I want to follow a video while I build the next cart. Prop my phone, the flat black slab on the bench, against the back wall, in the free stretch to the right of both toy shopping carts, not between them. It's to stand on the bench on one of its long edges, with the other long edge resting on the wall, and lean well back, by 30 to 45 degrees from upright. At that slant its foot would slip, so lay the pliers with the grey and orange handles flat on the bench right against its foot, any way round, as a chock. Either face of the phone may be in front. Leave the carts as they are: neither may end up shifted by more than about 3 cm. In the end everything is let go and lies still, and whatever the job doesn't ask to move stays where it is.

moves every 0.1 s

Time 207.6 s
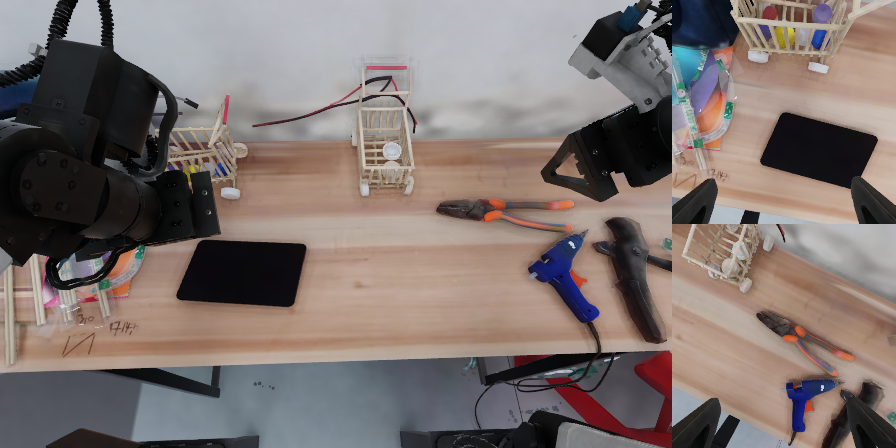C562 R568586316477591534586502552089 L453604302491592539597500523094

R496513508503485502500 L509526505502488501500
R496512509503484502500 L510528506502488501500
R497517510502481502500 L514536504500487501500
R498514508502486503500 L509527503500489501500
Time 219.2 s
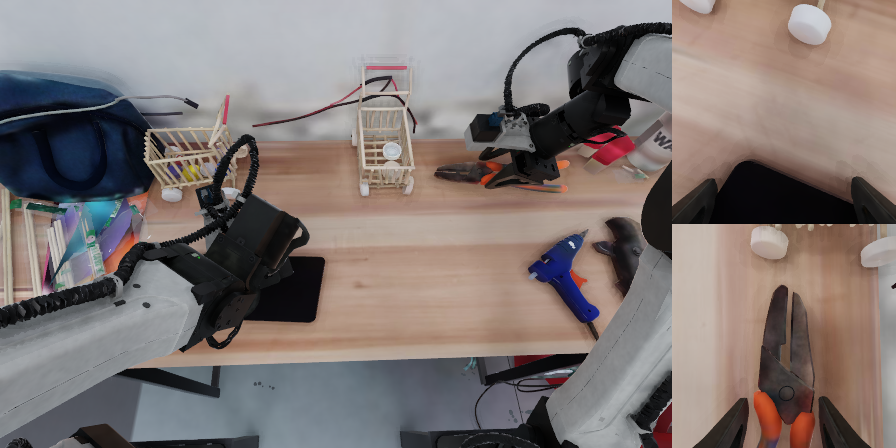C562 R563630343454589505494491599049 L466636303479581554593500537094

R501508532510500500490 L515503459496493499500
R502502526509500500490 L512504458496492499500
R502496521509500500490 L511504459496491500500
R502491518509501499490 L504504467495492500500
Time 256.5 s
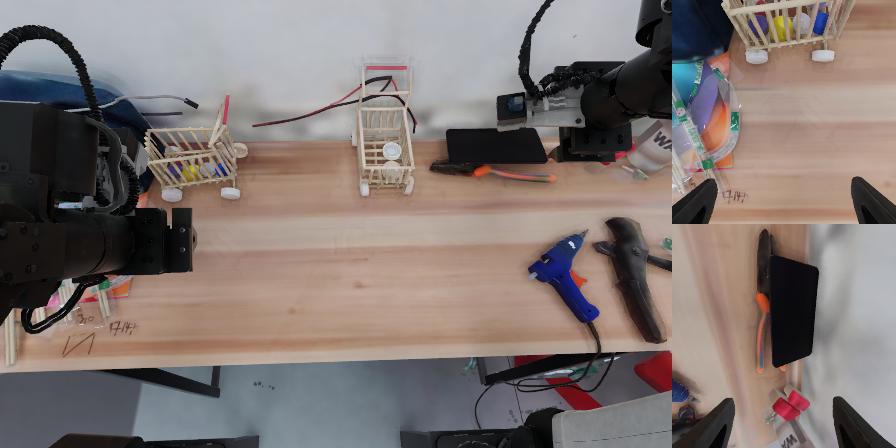C562 R575601340500591541496459591069 L446609299499589546600500503094

R498491501503498500500
R499493502
R499496502
R500497502
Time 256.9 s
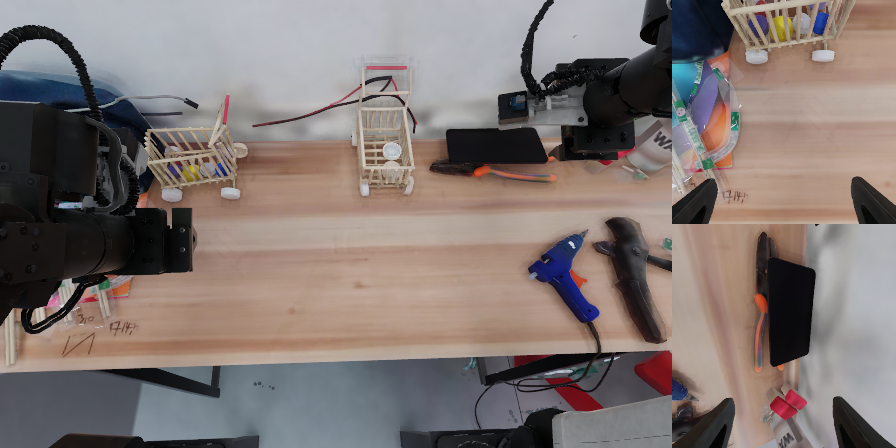C562 R575599340499590543495457590069 L446609299499589546600500503094

R500497502
R500497502
R500497502
R500497502
R500497502
R500497501
R501497501
R501497501
R501497501
R503510506507501500491
R506523511514501501491
R509536515520500501485
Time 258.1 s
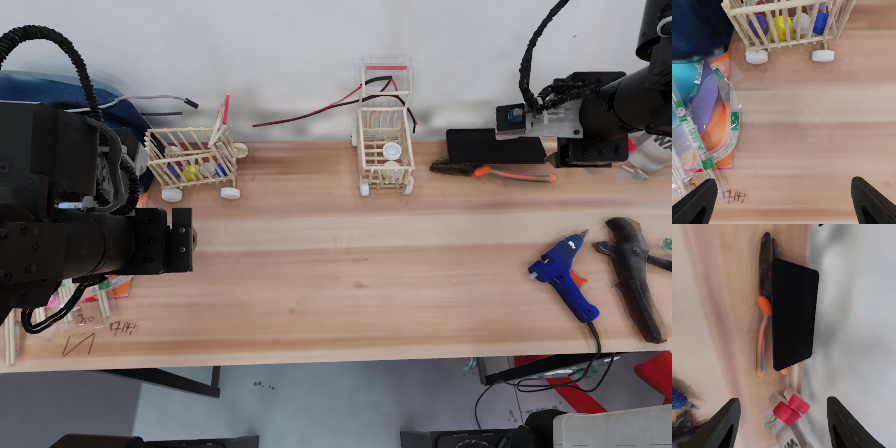C562 R575605338498589545496455589059 L446609299499589546600500503094

R511537523525500500490
R511529532528500499488
R510519536530499498493
R510511537529499497492
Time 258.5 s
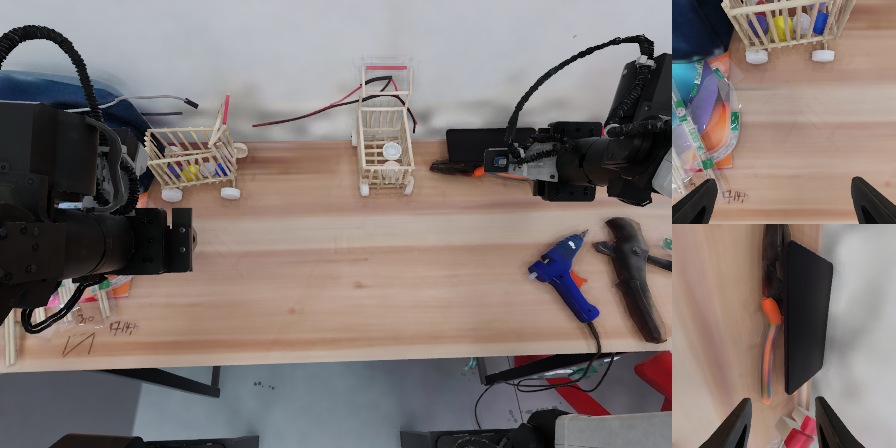C562 R577618340497582557497443582045 L446609299499589546600500503094

R509511533525499498495
R506508527518500498500
R504511522512500499500
R503512518509500499500
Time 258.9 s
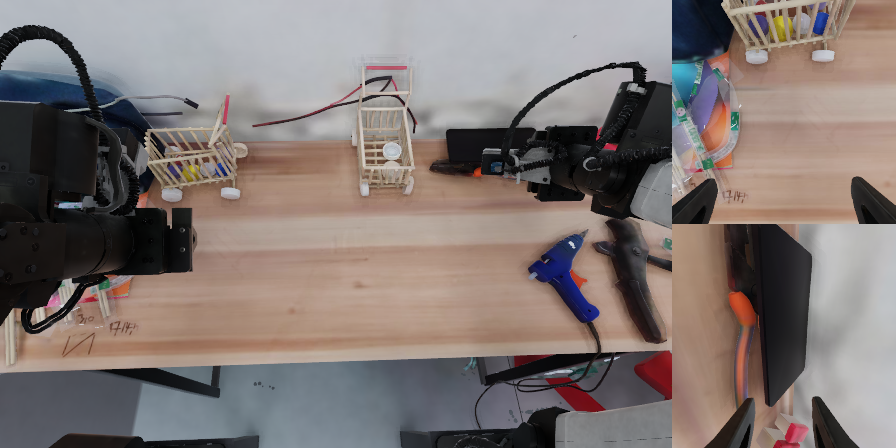C562 R579621346497571570496430571040 L446609299499589546600500503094

R501513513506500500500
R500517509503501500500
R500517508
R499519508
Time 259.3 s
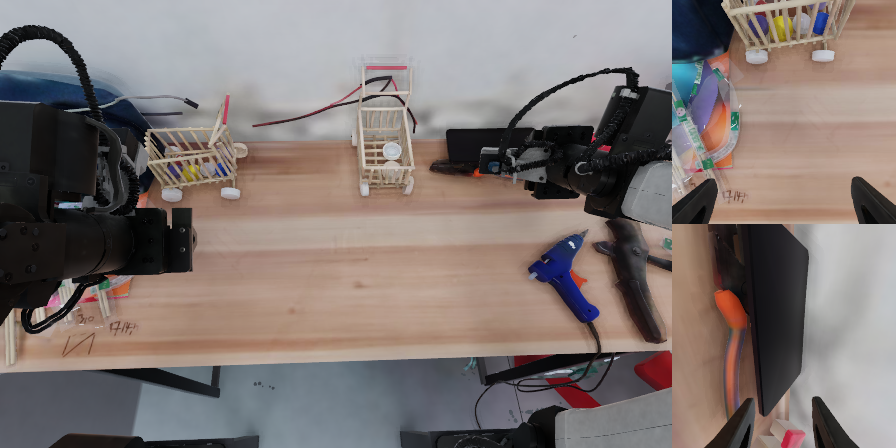C562 R580623349498569573495427569040 L446609299499589546600500503094

R499517506
R498517505
R498517505
R498519506
